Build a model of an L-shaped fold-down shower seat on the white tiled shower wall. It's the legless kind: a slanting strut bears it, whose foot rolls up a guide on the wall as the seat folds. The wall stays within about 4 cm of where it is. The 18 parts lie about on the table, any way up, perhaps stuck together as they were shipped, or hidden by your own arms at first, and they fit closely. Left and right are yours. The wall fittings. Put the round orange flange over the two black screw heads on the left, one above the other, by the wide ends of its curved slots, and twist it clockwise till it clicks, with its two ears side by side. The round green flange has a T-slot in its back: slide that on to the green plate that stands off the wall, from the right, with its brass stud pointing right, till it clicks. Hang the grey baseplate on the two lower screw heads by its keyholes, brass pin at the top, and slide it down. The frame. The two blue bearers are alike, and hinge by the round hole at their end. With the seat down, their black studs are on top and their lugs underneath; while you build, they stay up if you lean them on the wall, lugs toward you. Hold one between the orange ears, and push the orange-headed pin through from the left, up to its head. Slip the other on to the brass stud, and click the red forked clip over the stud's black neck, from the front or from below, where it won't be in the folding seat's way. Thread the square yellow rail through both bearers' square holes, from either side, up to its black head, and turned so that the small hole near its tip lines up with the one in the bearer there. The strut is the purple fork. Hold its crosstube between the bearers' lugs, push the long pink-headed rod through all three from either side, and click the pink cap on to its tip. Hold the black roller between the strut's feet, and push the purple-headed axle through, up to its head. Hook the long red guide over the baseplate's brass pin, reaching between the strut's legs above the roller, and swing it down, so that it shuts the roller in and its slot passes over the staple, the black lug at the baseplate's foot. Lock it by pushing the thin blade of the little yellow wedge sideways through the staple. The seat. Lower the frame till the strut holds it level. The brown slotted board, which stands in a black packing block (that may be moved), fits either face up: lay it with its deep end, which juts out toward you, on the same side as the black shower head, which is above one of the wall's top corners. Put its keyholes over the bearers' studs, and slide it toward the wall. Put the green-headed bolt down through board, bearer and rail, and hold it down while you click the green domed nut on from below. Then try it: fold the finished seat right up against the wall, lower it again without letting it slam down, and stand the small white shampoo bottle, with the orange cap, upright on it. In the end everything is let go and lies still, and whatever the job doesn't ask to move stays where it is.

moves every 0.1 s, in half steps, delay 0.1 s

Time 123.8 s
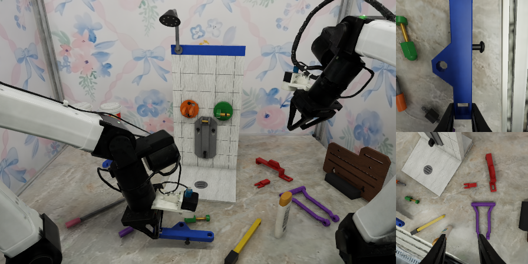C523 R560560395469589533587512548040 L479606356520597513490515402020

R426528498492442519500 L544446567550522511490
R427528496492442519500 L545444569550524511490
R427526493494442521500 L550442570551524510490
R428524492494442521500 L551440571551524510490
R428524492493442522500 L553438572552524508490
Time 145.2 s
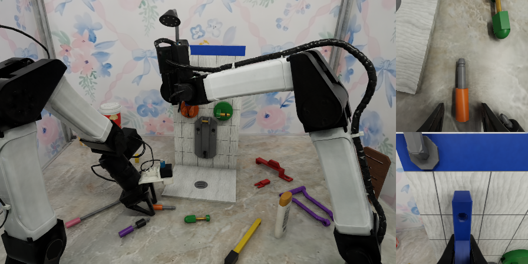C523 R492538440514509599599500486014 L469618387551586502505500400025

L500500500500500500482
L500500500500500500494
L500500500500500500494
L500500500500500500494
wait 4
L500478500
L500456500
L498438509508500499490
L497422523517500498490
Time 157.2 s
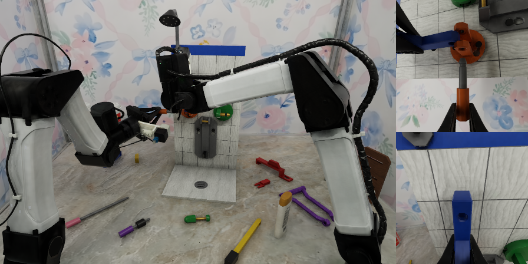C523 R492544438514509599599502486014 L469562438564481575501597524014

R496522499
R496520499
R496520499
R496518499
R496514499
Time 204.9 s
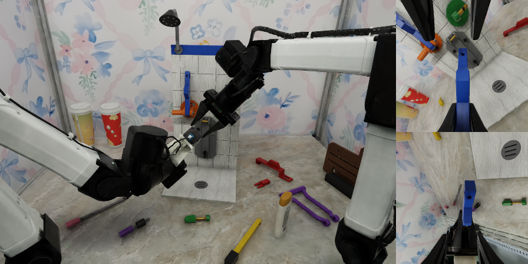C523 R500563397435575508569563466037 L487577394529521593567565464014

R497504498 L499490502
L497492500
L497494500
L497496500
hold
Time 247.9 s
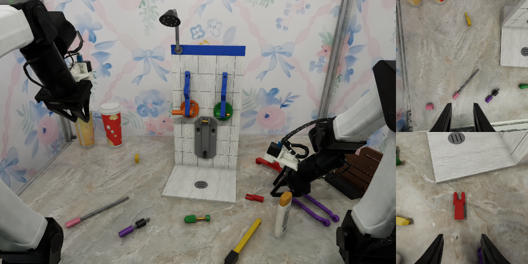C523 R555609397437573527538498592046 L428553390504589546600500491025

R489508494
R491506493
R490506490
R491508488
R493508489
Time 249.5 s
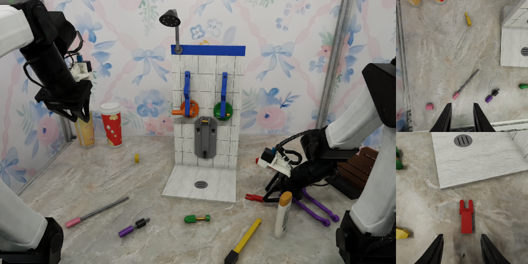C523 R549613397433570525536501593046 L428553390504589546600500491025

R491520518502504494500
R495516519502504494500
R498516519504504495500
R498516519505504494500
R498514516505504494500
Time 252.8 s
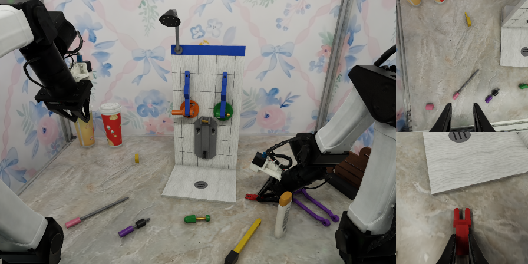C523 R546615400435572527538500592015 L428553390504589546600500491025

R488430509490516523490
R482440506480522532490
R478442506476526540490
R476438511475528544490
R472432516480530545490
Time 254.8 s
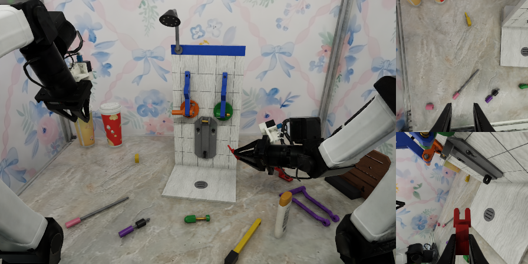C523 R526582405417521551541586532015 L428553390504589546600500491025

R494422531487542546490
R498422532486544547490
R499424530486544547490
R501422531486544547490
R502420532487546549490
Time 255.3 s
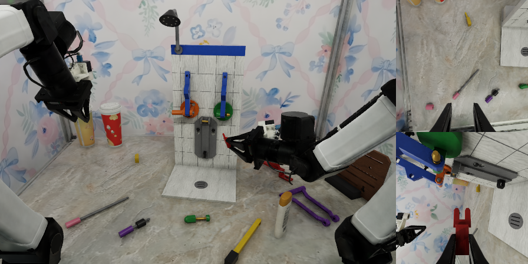C523 R521574407424512564524597510016 L428553390504589546600500491025

R504414534487546549490
R511416541495540542490
R519422548502532532490
R524438547506526522490
R521450542508518516490
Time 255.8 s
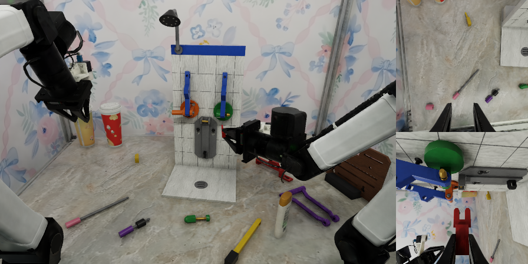C523 R519568411434507574507600497015 L428553390504589546600500491025

R519454538509516512490
R517454536511514511490
R517452536511514511490
R518454532513512510490
R517454526514512508490
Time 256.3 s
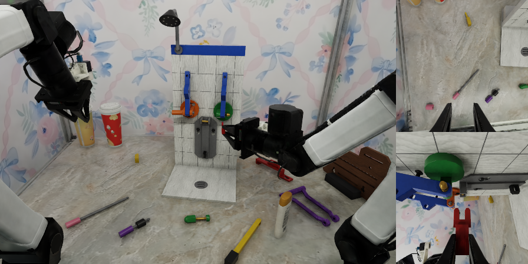C523 R519568415435507576504600494015 L428553390504589546600500491025

R517452521514510508490
R514454518514510508490
R514454518514510508490
R514454518513510506490
R513460516512508504490
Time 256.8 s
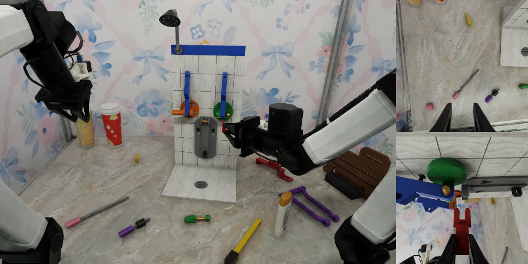C523 R520566416437504577502600496015 L428553390504589546600500491025

R510474510508506503490
R506486502506504502490
R503494500
R501496498
hold
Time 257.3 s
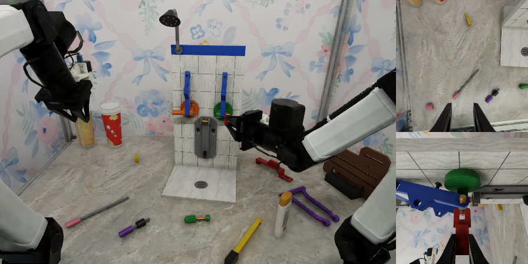C523 R521562418439500580500600500015 L428553390504589546600500491025

R498504496
R498504496
R500504497
R500504497
R500504497
R500504497
hold
R501504498
R500504497
R500504497
R501504498
R501504498
R500506500
R498504499
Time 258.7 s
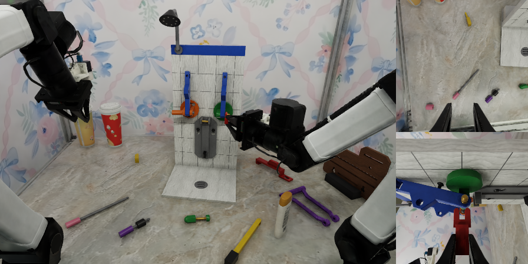C523 R521562418440500580500600501016 L428553390504589546600500491025

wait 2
R501504506
R500504513
R499504517
R499504517
R497500513
R497492510
R495490509
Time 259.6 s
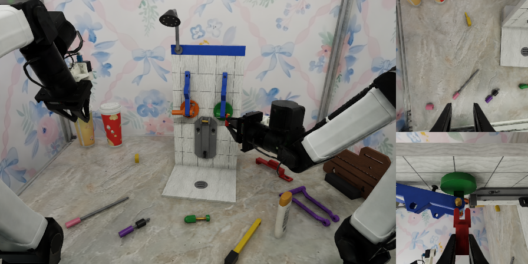C523 R522564419440501580501600499016 L428553390504589546600500491025

R497490510
R497490510
R497490508
R498488506
R498490503
R499496502
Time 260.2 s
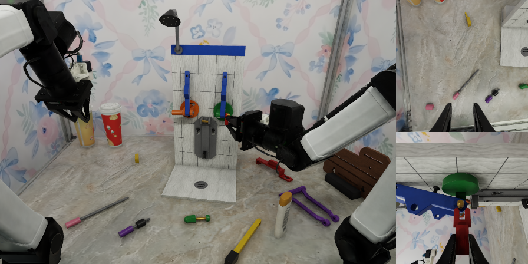C523 R521563420440500580501600500016 L428553390504589546600500491025

hold
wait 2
R499502504
R499504507
R500502510
R500498510
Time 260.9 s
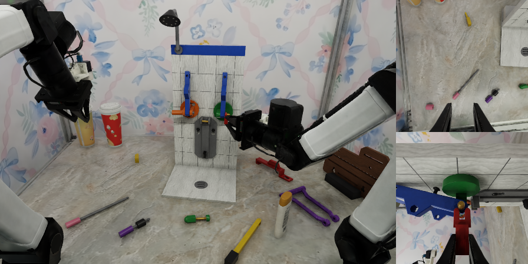C523 R521563421439500580501600500015 L428553390504589546600500491025

R503496510
R503498510
R503500510
R501500511
R503500510
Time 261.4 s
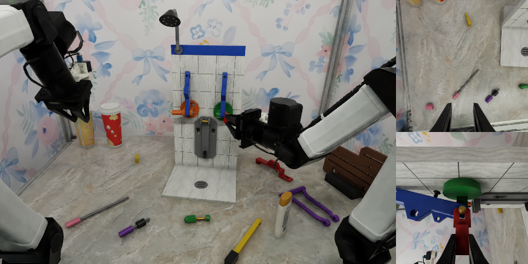C523 R521563422439500579500600501015 L428553390504589546600500491025

R502500507
hold
hold
hold
R507500511498504499490
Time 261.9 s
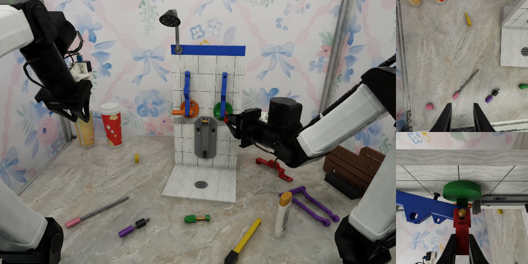C523 R521563423439500579501600501015 L428553390504589546600500491025

R512500520498506499490
R520500523498510499490
R524500521500514500490
R524500519500514500490
R524500519500514500490
R524500519500514500490
R522500517500514500490
R517500514500510500490
R513500510500508500490
R508502506500504500490
R503502502500502500490
R498502499500498500490
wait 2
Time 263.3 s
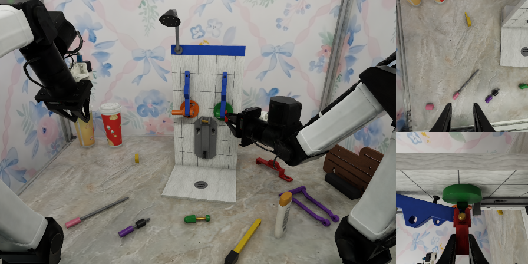C523 R522563424439500579501600500016 L428553390504589546600500491025

hold
hold
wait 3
R498502499500500500528
R498502499500500500528
R498502499500500500520
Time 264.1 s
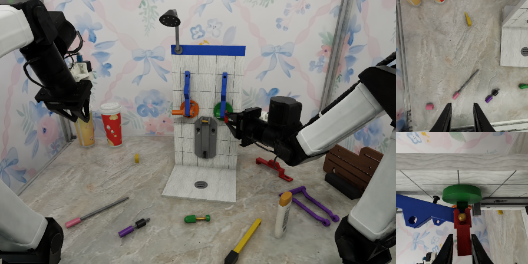C523 R522563425439500579501600500042 L428553390504589546600500491025

R497498495
R497498495
R497498495
R497498495
R498498496
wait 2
R516500477
R531500458
R523512442492496497500
R507528439483492492500
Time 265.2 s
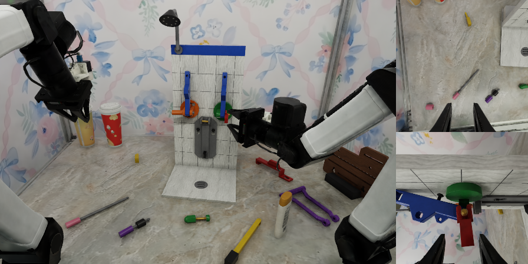C523 R525561420439498580500600503042 L428553390504589546600500491025

R477562451468488485500
R457596461455484477500
R461594472459486478500
R465592473457486477500
R464584472457486477500
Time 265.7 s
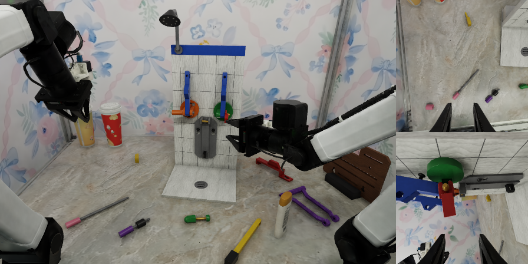C523 R521570413435516574509599487042 L428553390504589546600500491025

R457586461453482473500
R457594451449480470500
R466598443446482468500
R472602435446482465500
R481596427446482465500
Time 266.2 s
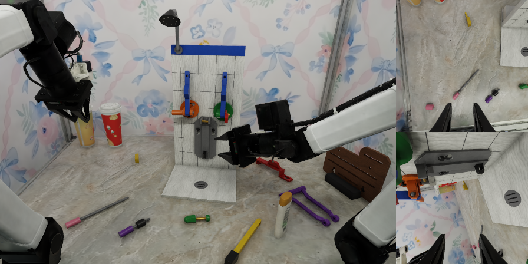C523 R513582405432543560526590465042 L428553390504589546600500491025

R489592420446482465500
R497586414447482464500
R500582409446482462500
R510574403446482462500
R518568400447482461500
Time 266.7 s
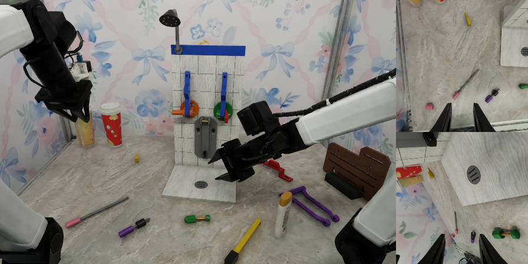C523 R511593393438568538547572448042 L428553390504589546600500491025

R527562394445482460500
R532558391447482458500
R542550388446482455500
R549542386447484454500
R556532386447484454500
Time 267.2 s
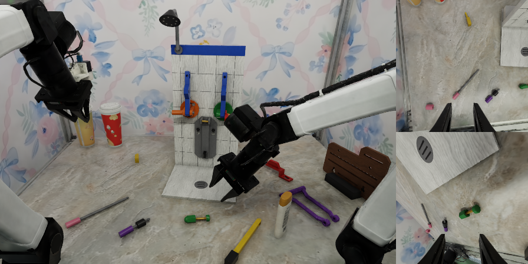C523 R514600377452587513565545439042 L428553390504589546600500491025

R562526389450484453500
R556520412460488463500
R557516420463490463500
R557510428464490464500
R552504431466488466500
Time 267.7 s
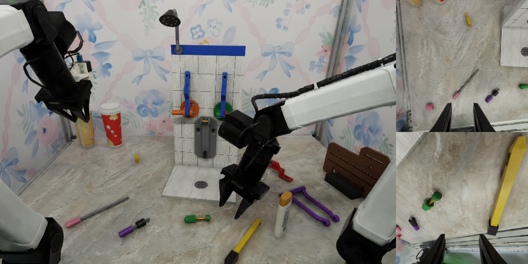C523 R520602365468595493575521438042 L428553390504589546600500491025

R545504439471490472500
R540514450474492477500
R535522459479494481500
R529526467481496482500
R528528468482496484500
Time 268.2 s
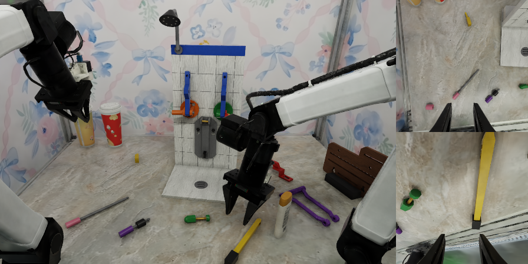C523 R523602361476596485579511439042 L428553390504589546600500491025

R528530468481498485500
R530532468483498486500
R530532468483498486500
R528528471483498486500
R524522473484498488500
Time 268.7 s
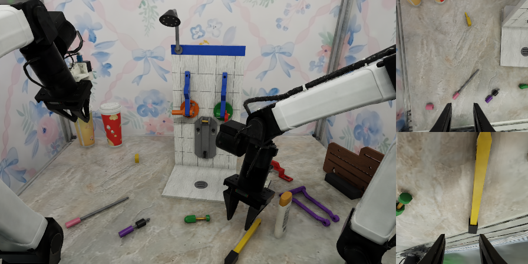C523 R524605360478596483580508440042 L428553390504589546600500491025

R524516473486498489500
R524514473486500489500
R525514471486500489500
R525514471487500487500
R524512473487500487500
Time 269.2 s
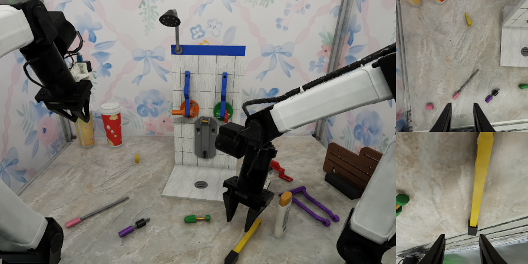C523 R524607359479596481580506441042 L428553390504589546600500491025

R519508482490500490500
R513504490492500494500
R508500493
R502500497
hold
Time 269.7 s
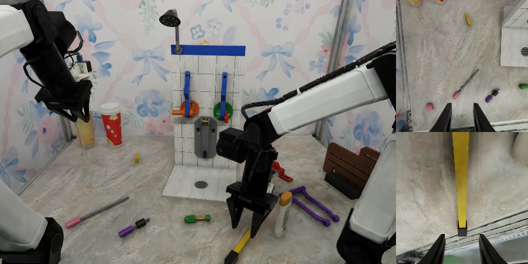C523 R527608356483596476580499441042 L428553390504589546600500491025

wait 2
R494514495
R489526491503498500500
R491526493
R485526496
R484524500506502505500
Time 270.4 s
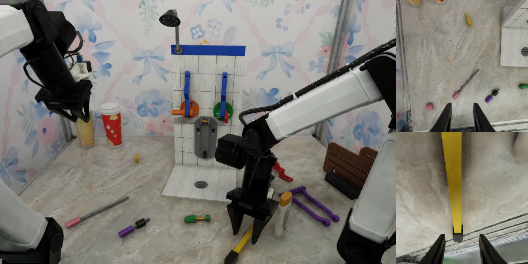C523 R527611354485596475582497442042 L428553390504589546600500491025

R484524500508502503500
R486524502506502502500
R485520503505502504500
R486520504505502504500
R488518503
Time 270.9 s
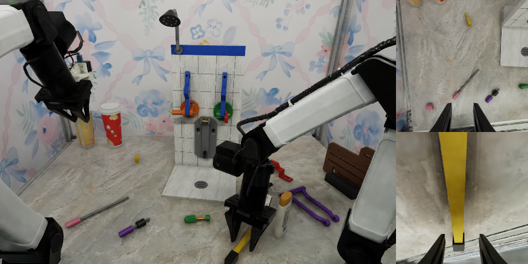C523 R526616354484596475582498442042 L428553390504589546600500491025

R488516503
R488514503
R490510503
R490506503
R492502504
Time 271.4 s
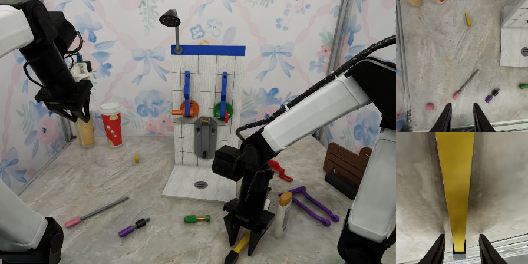C523 R525618353484596476582499442042 L428553390504589546600500491025

R493502502
R493502502
R493502502
R495502503
hold
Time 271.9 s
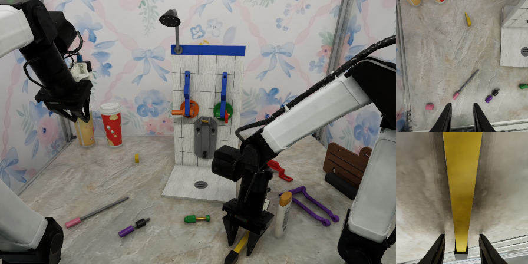C523 R524618353483596476582500442042 L428553390504589546600500491025

hold
hold
hold
hold
R503500500501500498464
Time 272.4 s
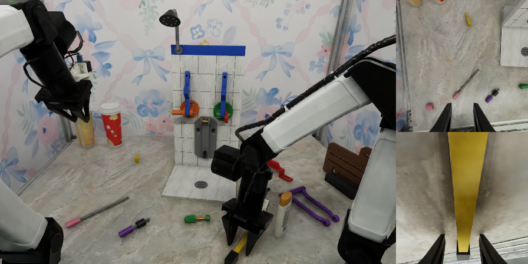C523 R524618354483596477581501442042 L428553390504589546600500491025

R501500498500500500464
R501500498500500500483
R500500500500500500495
R501500498500500500495
R500500500500500500495
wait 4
R501478498 L515510497505512491515
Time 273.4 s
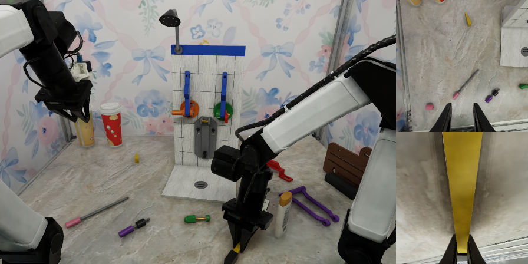C523 R524618354483596477581500442012 L428553390504589546600500491025

R501458498 L531518496508524481515
R493440505503502502490 L546526493509534472508
R482424516509502507490 L558520497515542468500
R460422538523504516490 L566516501517546465500
R449428549532506520490 L567514502518548464500
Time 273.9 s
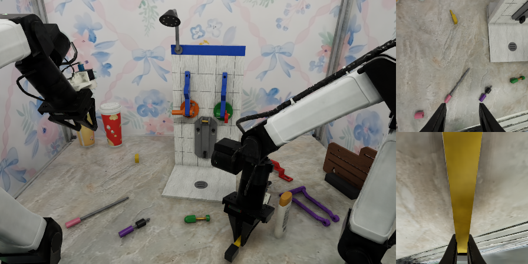C523 R523611355482596480581504441012 L434559388523586545596486477039

R458448541528506517490 L552506502517538472500
R449448552532508520490 L553504501518538471500
R439444561539510525490 L557504499519540469500
R443446557534508524490 L547502499517532475500
R434436565539508528490 L551504497517534472500
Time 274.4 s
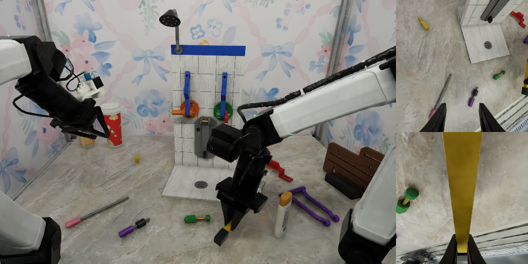C523 R517605361475597497579518441012 L442564388546578543587472458039

R429430571542510531490 L554504496519538469500
R437436560537508527490 L544502496515532474500
R432428564541508529490 L547504496517534472500
R427422570545508533490 L552504495518538468500
R436428562538508530490 L542506495514532473500
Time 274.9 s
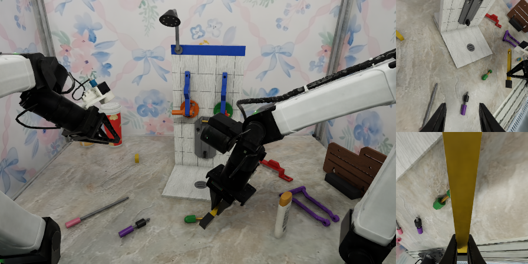C523 R510601368467593515574536443012 L449567387563567539574464442039

R430420570542508533490 L546508493513534470500
R426414574546510536490 L552504492518538468500
R432420564541508532490 L545504492514532473500
R427414567542508533490 L549504490513534470500
R425410573546508536490 L551504490517538465500
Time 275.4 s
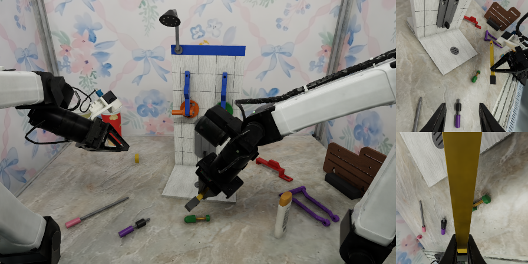C523 R502595376458584533568554450012 L455570387577556530558458430039

R434418565539508531490 L545502487513532470500
R432418564541506532490 L552506492511526476500
R433420562541506529490 L557500496512520481500
R435418561541506529490 L560502499509518482500
R446428549533504526490 L543498501505510484500
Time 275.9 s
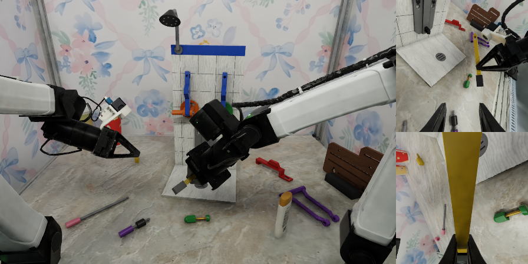C523 R494589384451572549559569458012 L464575386586547520542457420039

R451426546531504525490 L524492501503504487500
R454426543530504523490 L513490500501504488500
R455432541528502522490 L511488496500504490500
R458434538525502520490 L512490491499506492500
R460434535525502520490 L510492490499506492500
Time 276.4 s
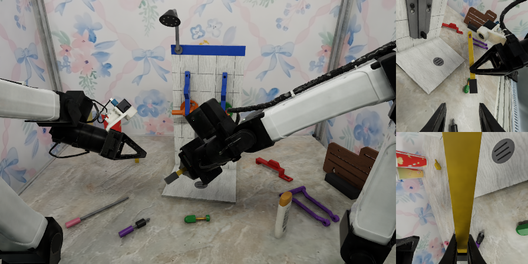C523 R490586389447564556554576465012 L465574387587544521541458419039

R463434534524502519490 L510494490498504493500
R462434532522502520490 L506496492498504493500
R462434532522502520490 L505498494
R465436528521502519490
R469440524518500516490
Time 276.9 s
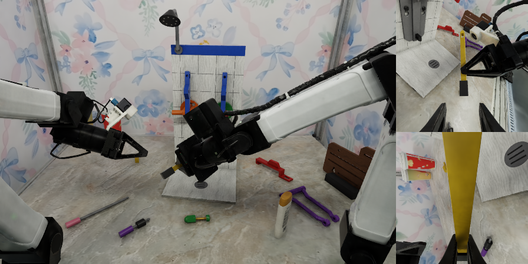C523 R487584391446558561551580469012 L467573386589541519538455419039

R474442520516500515490
R475444519514500514490
R475446519514500514490
R476446517514500514490
R479454514510500513490
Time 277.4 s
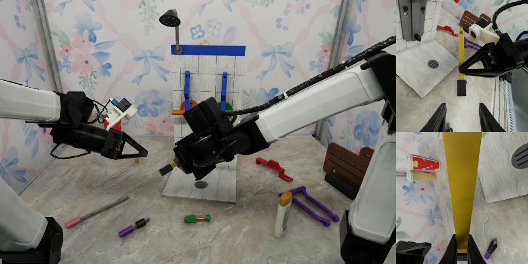C523 R485581393444554563549583472012 L467573386589541519537455419039

R488470509507500508490
R495488503
hold
hold
hold
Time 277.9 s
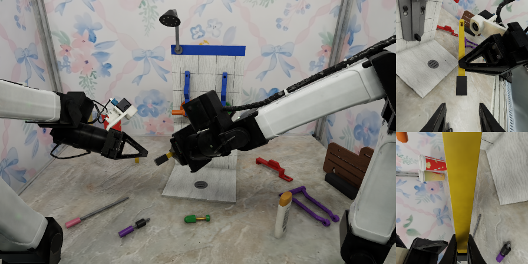C523 R484577394442550565546585475012 L467573386589541519537455419039

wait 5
L512508504
L525514507
L523512510
L521510519
L517508524506494502500
L520510520505496504500
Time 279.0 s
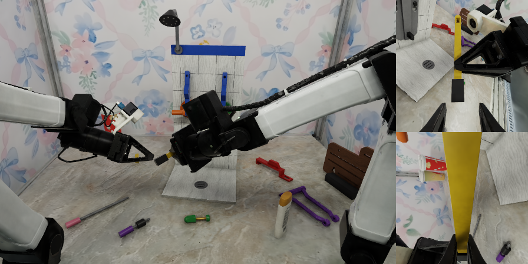C523 R484577394442550565546585475012 L472576385590540516535454418039

L517510521503494502500
L514506524503494502500
L514508521502494501500
L512508520502494501500
L511508519502494501500
